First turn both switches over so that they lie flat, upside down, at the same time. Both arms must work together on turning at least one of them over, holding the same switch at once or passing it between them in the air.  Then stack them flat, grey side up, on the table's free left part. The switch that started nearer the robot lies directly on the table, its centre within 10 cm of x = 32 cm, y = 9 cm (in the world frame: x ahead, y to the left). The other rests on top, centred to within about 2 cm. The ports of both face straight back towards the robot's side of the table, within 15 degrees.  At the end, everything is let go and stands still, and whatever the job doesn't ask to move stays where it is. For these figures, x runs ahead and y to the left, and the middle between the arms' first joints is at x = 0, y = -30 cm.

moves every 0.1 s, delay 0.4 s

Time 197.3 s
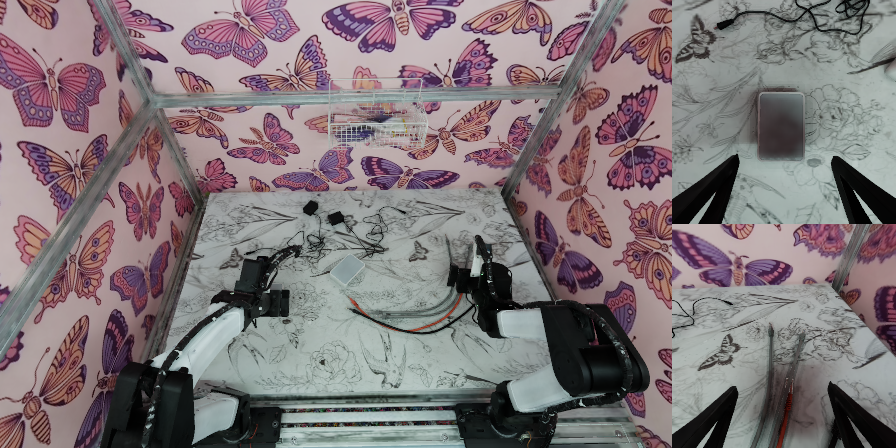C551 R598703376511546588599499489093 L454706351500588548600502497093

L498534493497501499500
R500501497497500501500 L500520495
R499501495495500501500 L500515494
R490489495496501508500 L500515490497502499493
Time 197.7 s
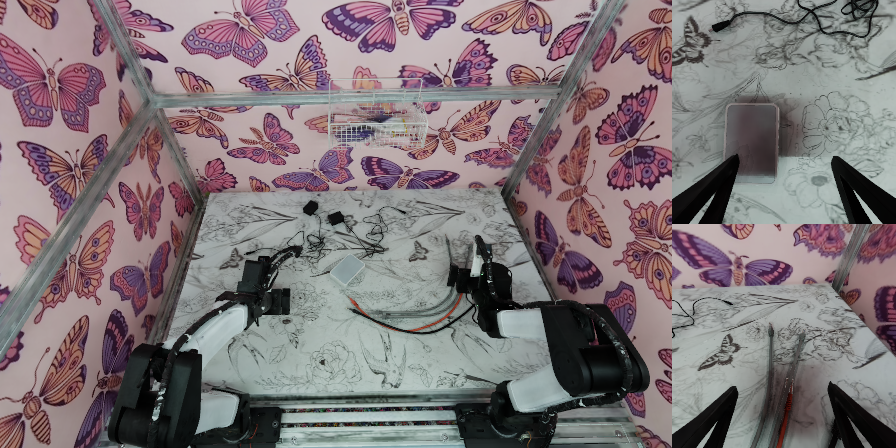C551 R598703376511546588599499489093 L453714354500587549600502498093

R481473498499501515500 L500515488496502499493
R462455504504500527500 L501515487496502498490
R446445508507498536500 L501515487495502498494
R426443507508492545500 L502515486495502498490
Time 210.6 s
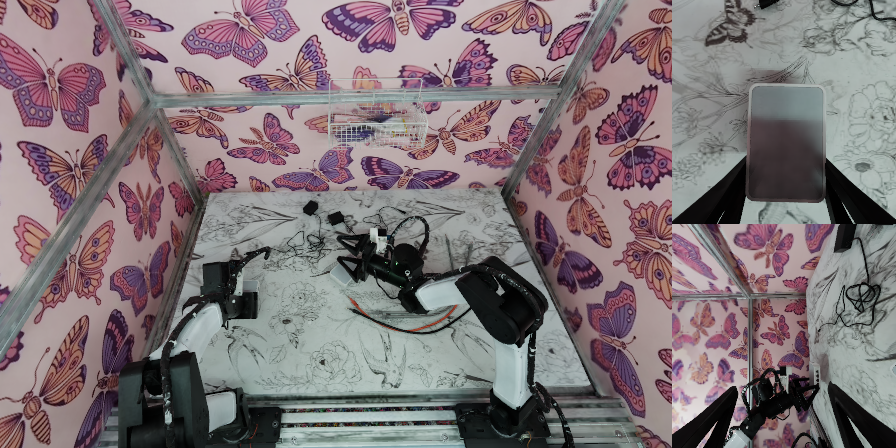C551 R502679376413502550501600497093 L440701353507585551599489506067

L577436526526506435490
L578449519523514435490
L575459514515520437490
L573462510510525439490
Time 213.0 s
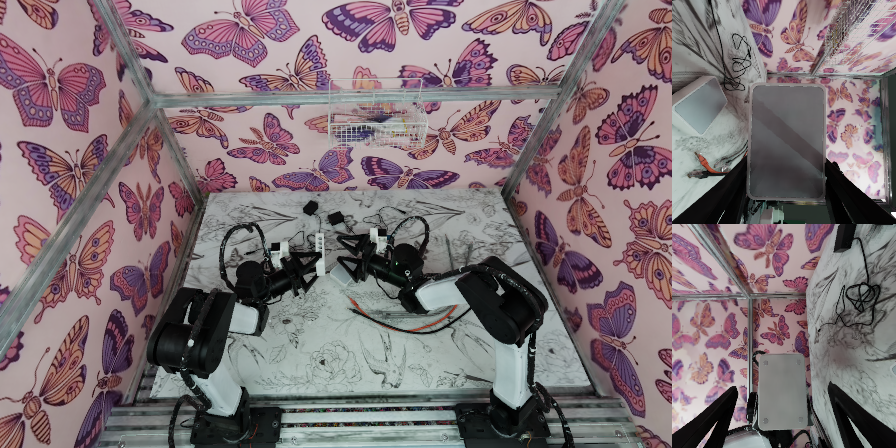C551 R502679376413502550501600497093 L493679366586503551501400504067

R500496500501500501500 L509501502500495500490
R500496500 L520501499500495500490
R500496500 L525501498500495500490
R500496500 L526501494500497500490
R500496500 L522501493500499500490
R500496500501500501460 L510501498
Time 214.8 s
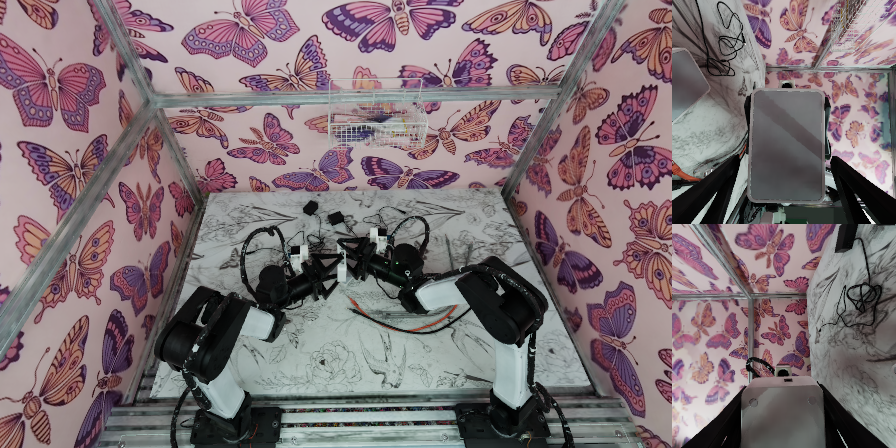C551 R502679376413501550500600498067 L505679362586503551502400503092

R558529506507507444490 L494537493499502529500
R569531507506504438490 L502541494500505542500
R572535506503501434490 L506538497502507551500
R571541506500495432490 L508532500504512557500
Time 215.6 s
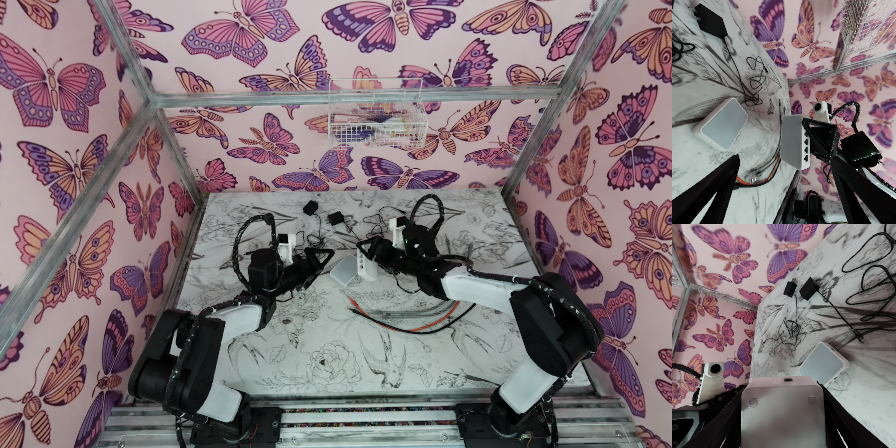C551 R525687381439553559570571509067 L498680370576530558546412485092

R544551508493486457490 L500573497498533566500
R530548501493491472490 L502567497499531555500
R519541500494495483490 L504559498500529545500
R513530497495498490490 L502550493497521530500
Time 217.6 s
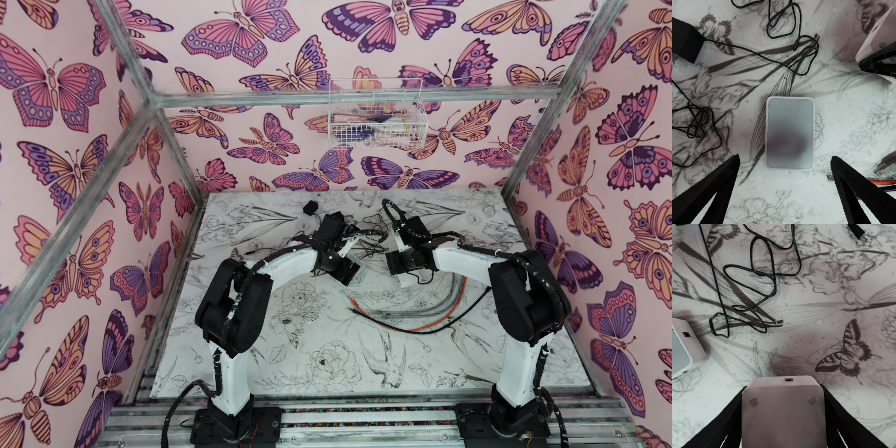C551 R550712385488588546596500526067 L506707378531588537576501434092

hold
R498501502501500501490 L503504503502501499500
R497504504502500501490 L507508506504502499500
R498510504 L507518506504502499500
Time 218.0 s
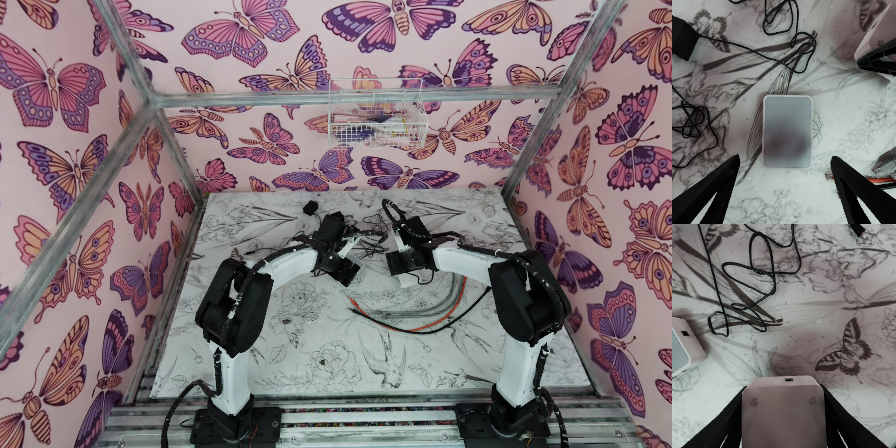C551 R550713385488588546596500526067 L506708378531588536575500434092

R498515504 L506527504503502499500
R499517501 L501530499501501500500
R500517498500500500490 L498529496499501501500
R500510499 L499517497
R499503502 L500507500
R498500502 L500502501502501499495
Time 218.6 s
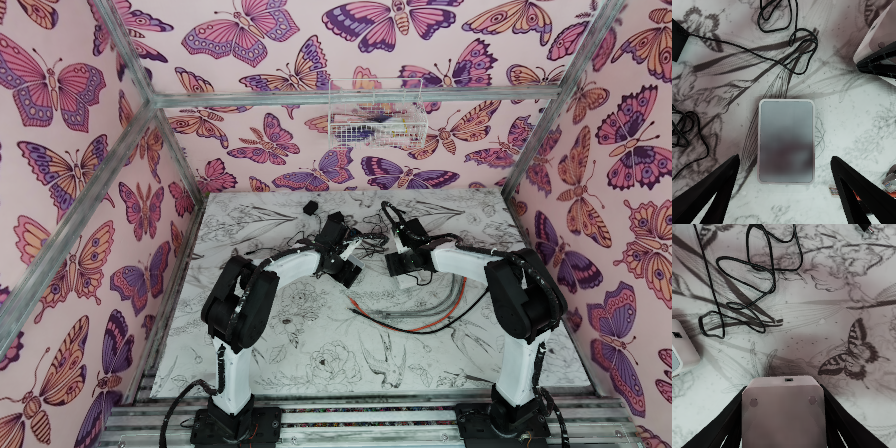C551 R550717386488588546596500526067 L507714378532588536575500434092

R499500502 L500502500502501500495
L499502499
L499503499
L499502499
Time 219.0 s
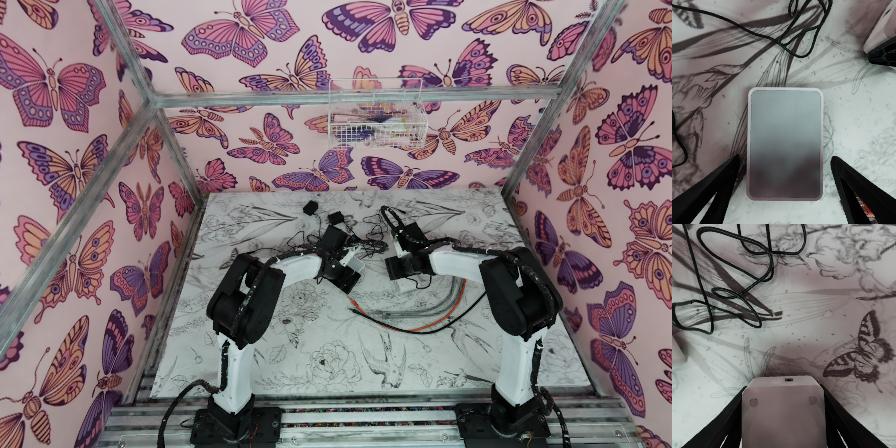C551 R550719385488588545596500526067 L507718378531588535575500434091

hold
R500500498499500500527 L500499501501500500493
R501500497498500500527 L500499501501500500493
R503490494497500499524 L500499500501500500490
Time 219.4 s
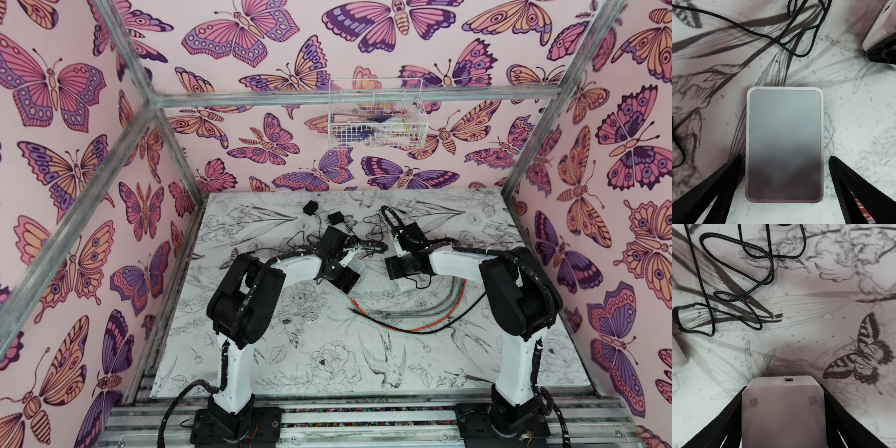C551 R550719385488588546596500526067 L507719377532588535574500433088

R504480491495500498500 L499499500500500500493
R501460491495501501500 L499499500500500500460
R497440494497503505500 L499498501500500500460
R483423503503508520500 L498496498499500501460
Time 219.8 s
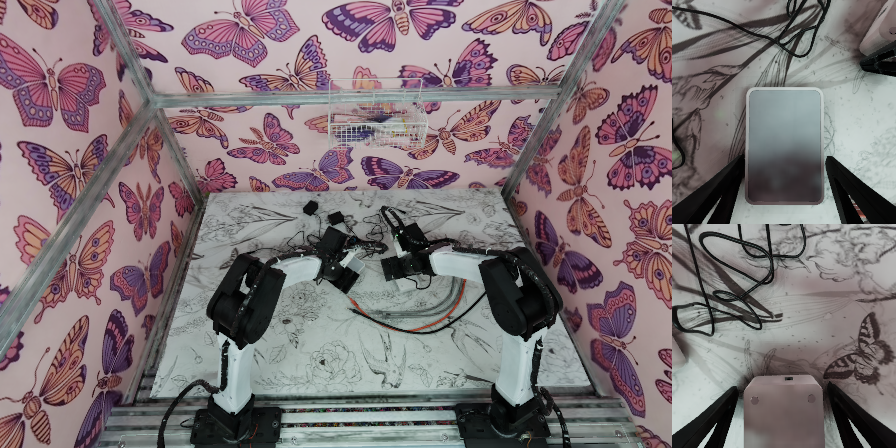C551 R550719385488588546596500526092 L507719378532588536574501433079

R470416507507513533500 L496494495497499502460
R459418504507516550500 L496478493496499501460
R452418502507517561500 L495463491494498501490
R449420498507512568500 L500440494494491491490
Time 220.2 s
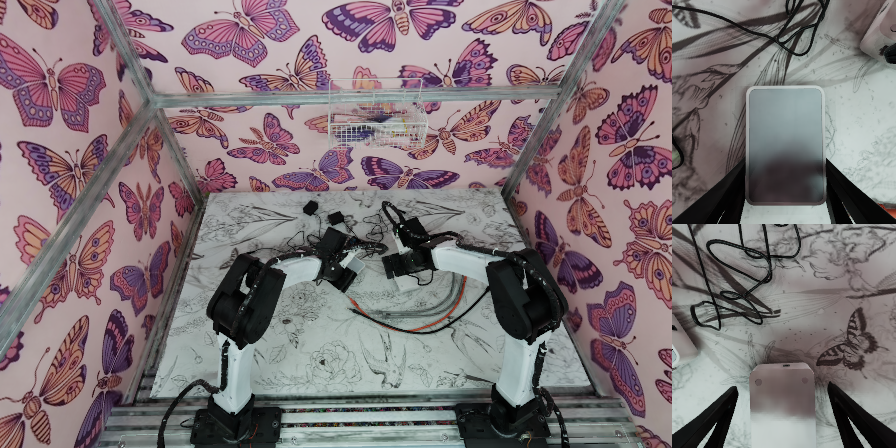C551 R549709385487589545597503523092 L507719377532588536574501433067

R449420494508507571500 L508420502497485480490
R449427491507500572500 L514404508498476463490
R450430489508494572500 L517397511497470450490
R453444486504490566500 L512405510496469440490
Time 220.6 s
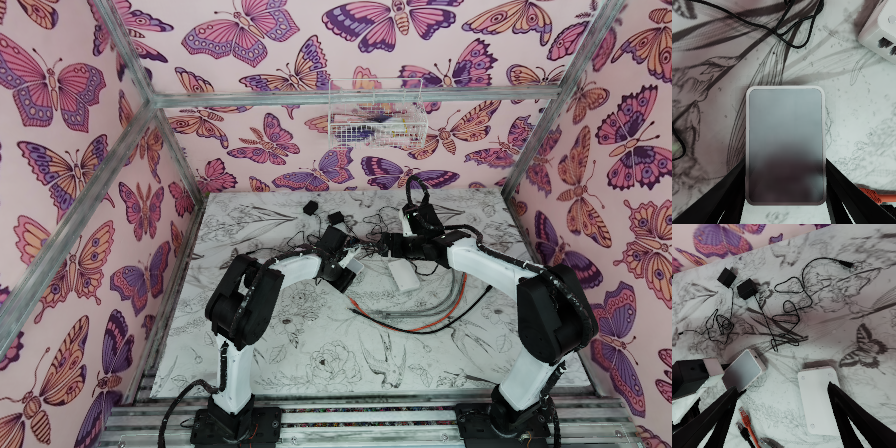C551 R539689385458571557588547507092 L506715375530590532575499434067

R456456484500486561500 L509416508496471434490
R462475486496486547500 L506438501494478433490
R468485485494486536500 L506447500495484432490
R477482488498489523500 L505450497495490432490
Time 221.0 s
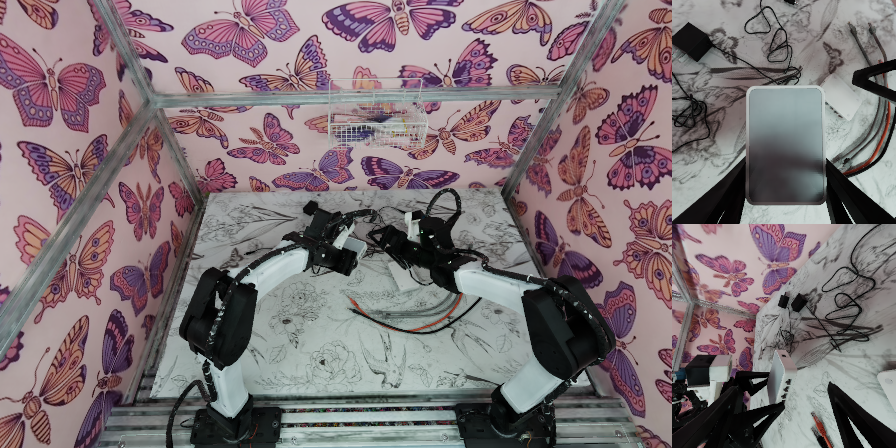C551 R527680383428533561543590503092 L509689377551575542583468455067

R485482491502492514500 L504446494495494432490
R491483493504495508500 L503450495495498440490
R493486494505496505500 L501461495493501446490
R493490494504496503500 L499478496492503460490
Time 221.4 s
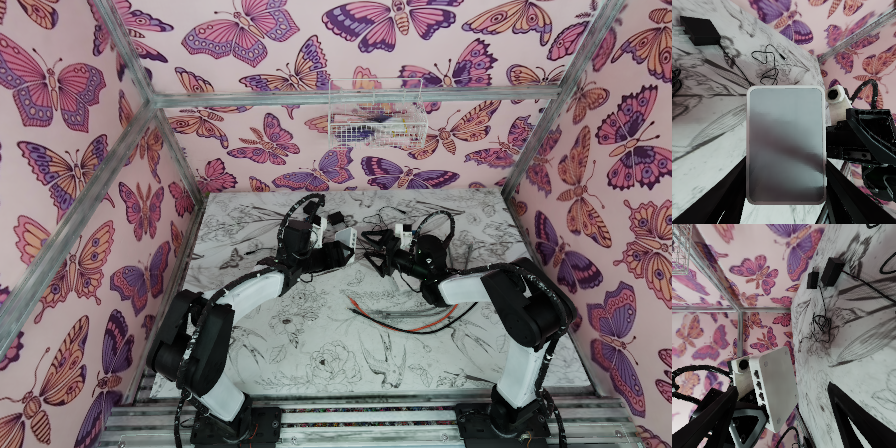C551 R519683381416510554507599493092 L508686374573546551560421485067

R493492494504496502500 L498484497493503471490
R493494494503496501500 L500478499500503482490
R494494494503496501500 L500478500504502489490
R495495495503496501500 L499482501505502493490
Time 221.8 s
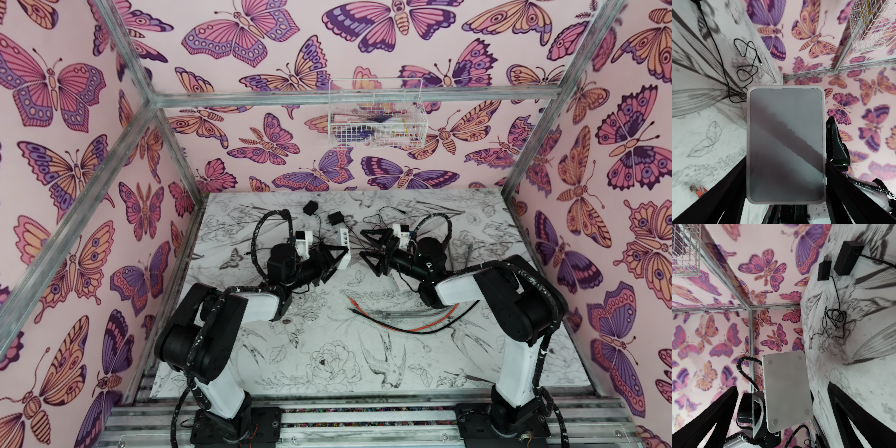C551 R518680381415504553501600494092 L507685372584515553514401505067

R497496497502498500500 L499487501504501496490
R498497499 L499489501504501497490
R499498500 L499490501504501497490
R500498501 L499490501504501497490
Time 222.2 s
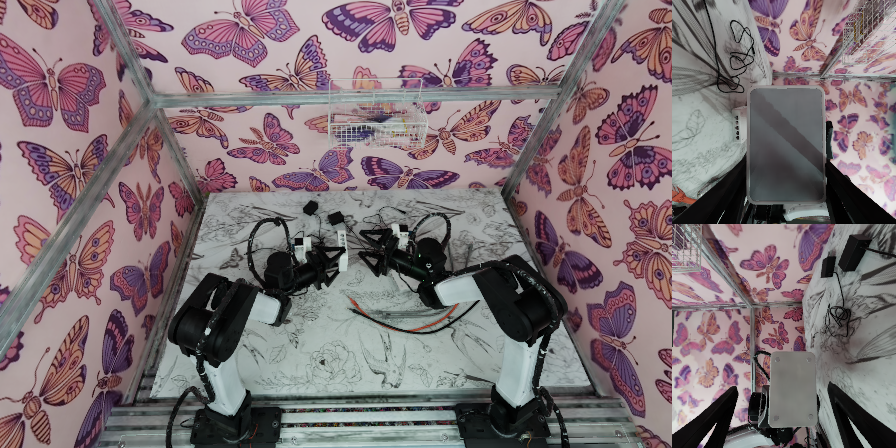C551 R517679380414503551501600496092 L508682372585508552505400507067

R500498501 L499490501504501497490
R500498501 L499492501504501498490
R500498501 L499495501503501499490
R500498501 L500497501
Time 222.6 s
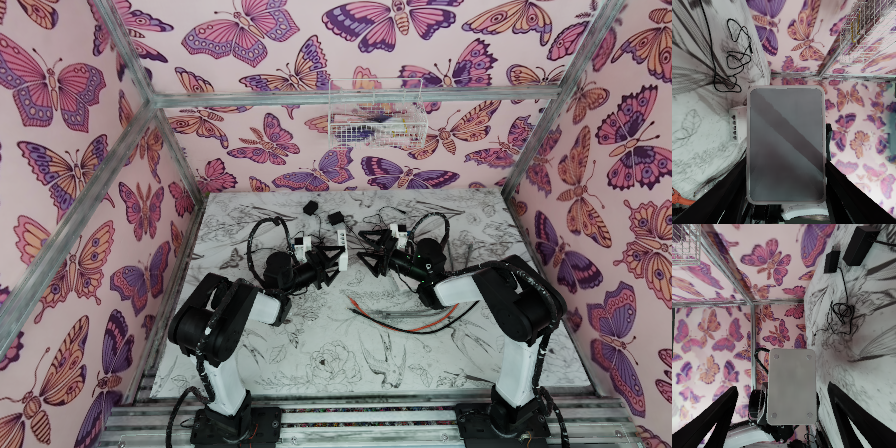C551 R516679379413502550500600496092 L507682372585506552504400507067

L500498501
R500498501
R500498501
R500497501
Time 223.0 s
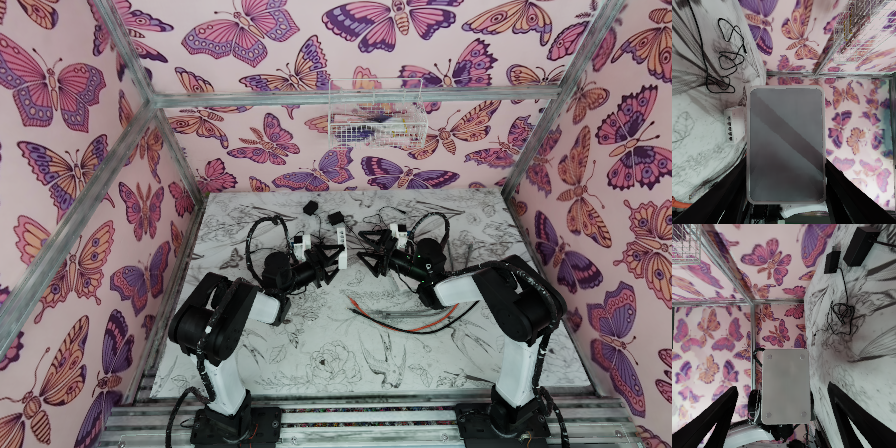C551 R516679379413503550501600497092 L507680372586503551502400504067

R500496501
R500496501
R500496500
R500497500
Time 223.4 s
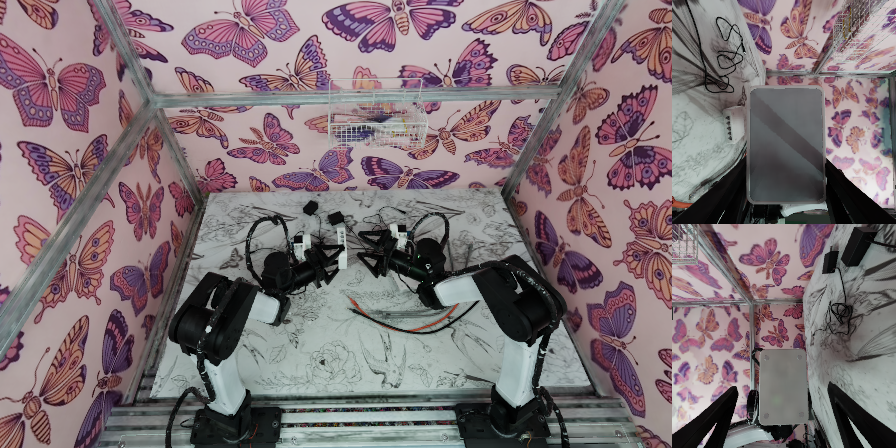C551 R516679379413503550501600496092 L507680372586503551502400504067

R500497500
R500498500
R500497500
R500498500
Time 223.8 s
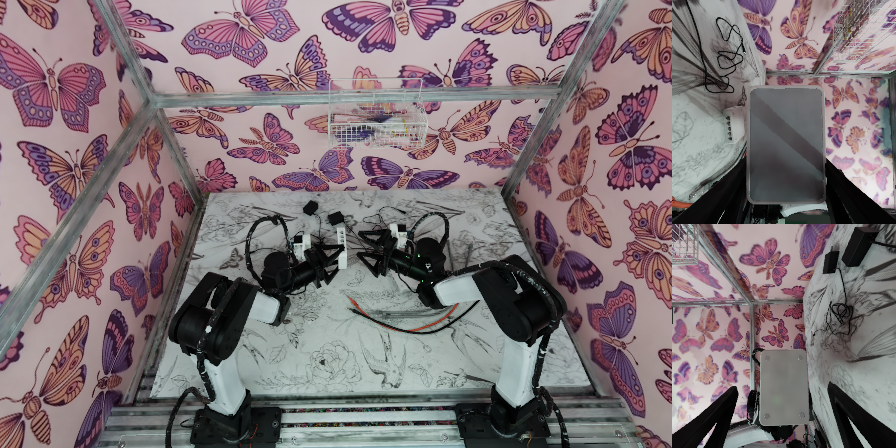C551 R516679380413503550501600496092 L507680372586503551502400503067

R500498500
R500498500
R500498500
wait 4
L505501500500497500490
L510500499500495500490
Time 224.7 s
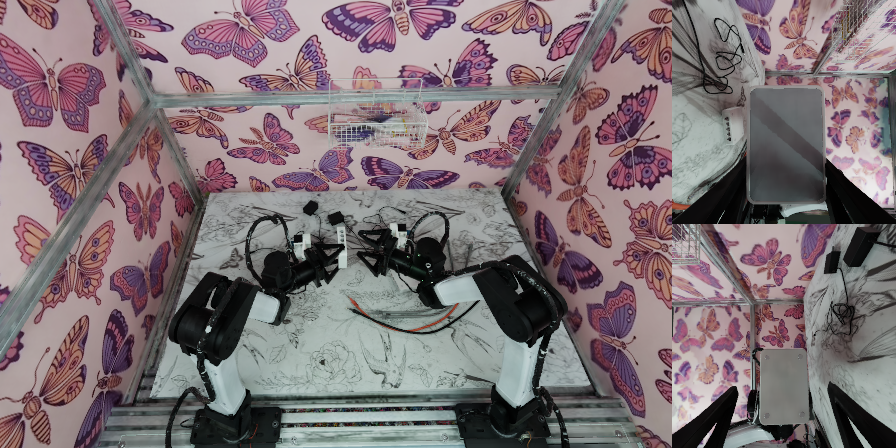C551 R516679380413503550501600497092 L507679372586503552502400503067

L521501494499495500490
L532501487499497500490
L533501484499500500490
L528501484500501500490
R500500500500500500460 L514501492
R500500500500500500460 L505500498
R500500500500500500460
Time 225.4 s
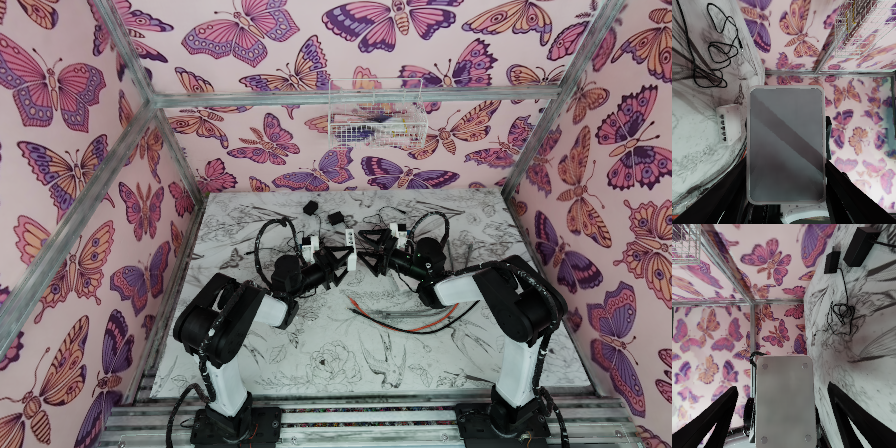C551 R516679380413503550501600497092 L516680368586503551502400503067

R500498499501499501460 L500502501
R500498499501499501460 L500502501
R500498499501499501460 L500502501
L499501499499499500527
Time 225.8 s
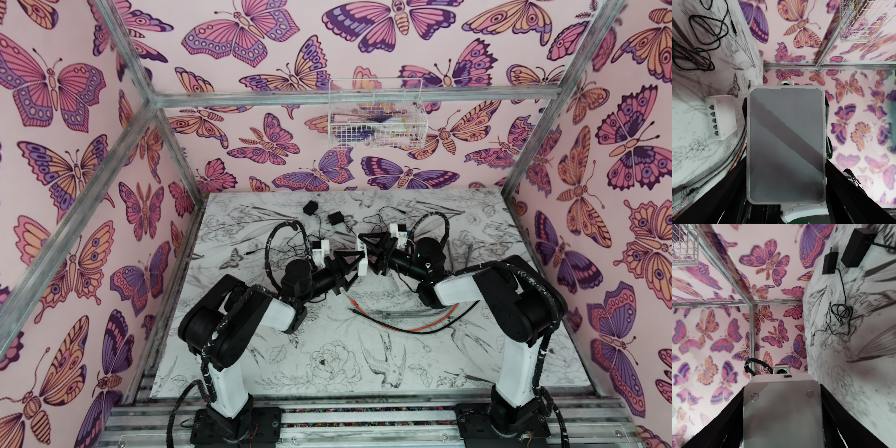C551 R516679380414503550502600496067 L520679366587503550502400502067

L498501497499501500527
R501503501501501498490 L480501494499503500524
R501509502500502495490 L462501489499506500500
R504520503499504483490 L443501490499505500500
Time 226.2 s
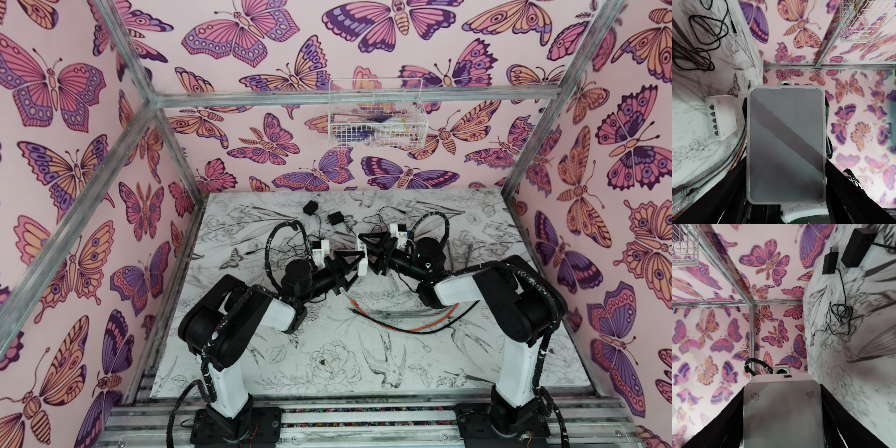C551 R516679380413503550502600496067 L520679366586503550502400502068

R507530504498507472490 L437496490501504499500
R512532503499508458490 L458493489502504499500
R516532502501507447490 L479494488502504499500
R519535501501503439490 L498496486502505499500
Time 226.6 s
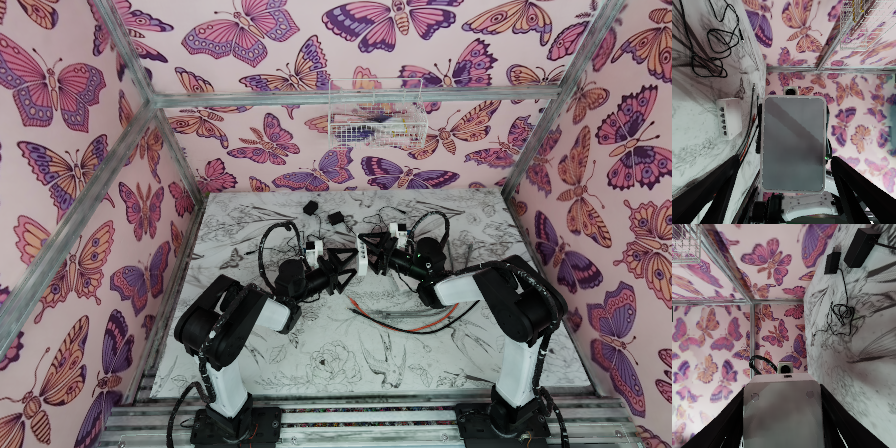C551 R516681380414508550508600497067 L506681368584505553503400505092

R522542499499500434490 L502497485501506499500
R526556497496495429490 L502497487501505499500
R531566493494491426490 L501497488501504499500
R529571496494487426490 L501497488501504500500
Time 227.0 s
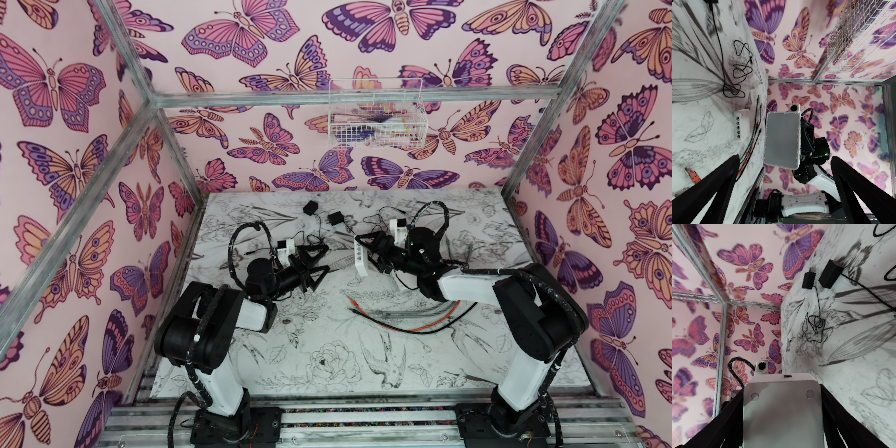C551 R517681382424533556541591502067 L497680369583504555502400504092

R528576497494484426490 L501498489501504500500
R521572498495485438490 L501497491501503500500
R516563499497486451490 L500498494
R515556497497491467490 L500499497
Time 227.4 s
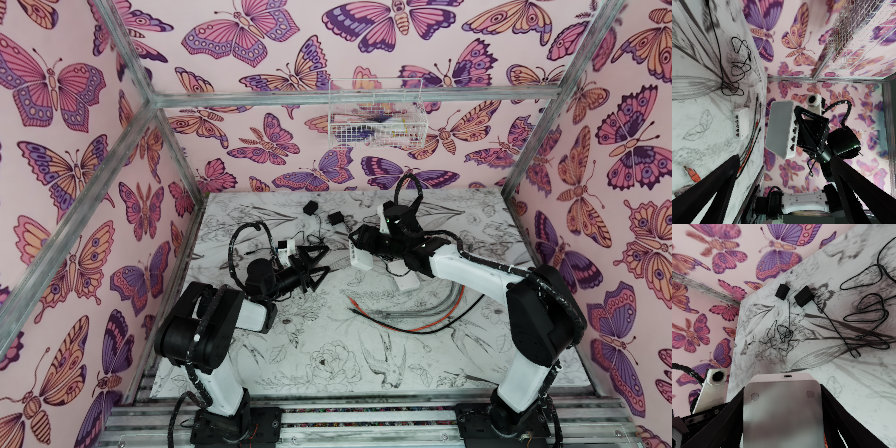C551 R517687386455570555588547512067 L497680368584504554502400504092

R514551496496496479490
R516543494495499485490
R516537492495501488490
R515530492495501490490
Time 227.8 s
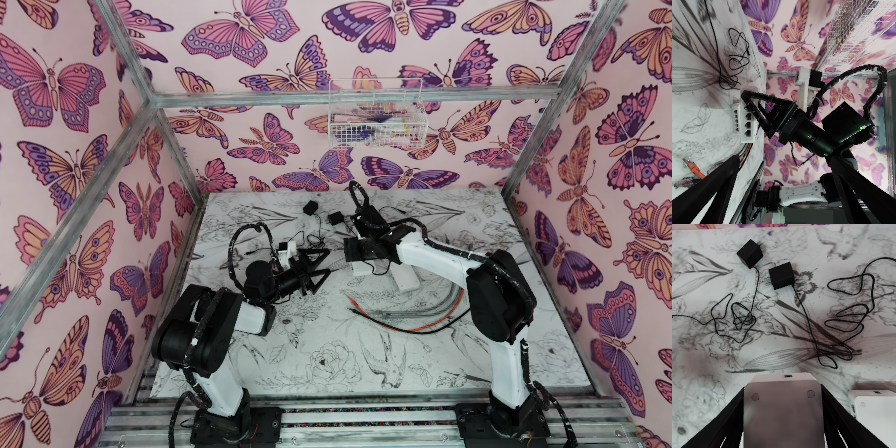C551 R516701388477583551596511525067 L498679366586503552502400503092

R514528491495501491490
R514528490495501491490
R514528490495502491490
R515528490494502491490
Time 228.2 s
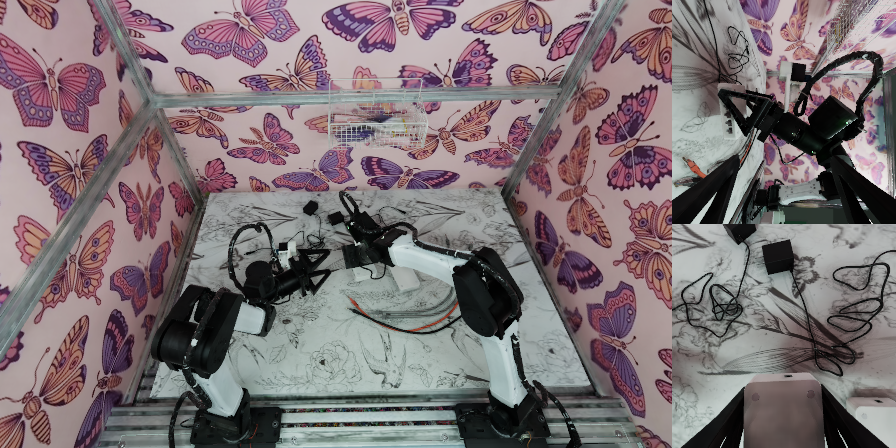C551 R517706388481584550596506527067 L498679366586503551502400503092

R515528489494502491490
R513525490494501492490
R511518491495501494490
R506508494497501496490
